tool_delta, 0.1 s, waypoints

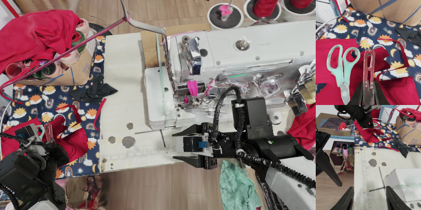R 42 506 105, -88 46 8, -1 -19 98, 49. L -336 602 136, -34 59 73, 90 -1 43, 16. Camera 649, -1 92 40, 100 1 0

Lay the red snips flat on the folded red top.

R500500500500500501501 L485498511501501501484
